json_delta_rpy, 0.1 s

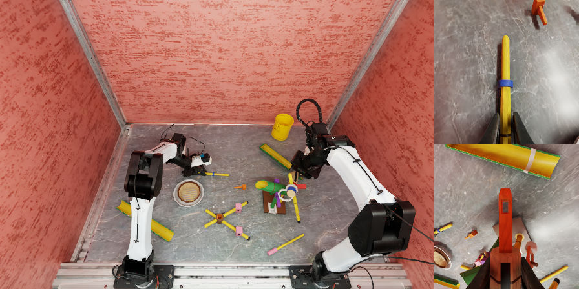R 332 -249 170, 22 18 -96, -49 -83 -27, 28. L 420 116 18, -6 -73 -68, -100 8 0, 17. Camera -116 61 883, 63 -1 -77, 0 -100 1

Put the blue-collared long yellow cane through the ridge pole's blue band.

{"right": {"grip": 0.00}, "left": {"position": {"x": 0.2, "y": 0.2, "z": 0.3}, "grip": 0.09}}
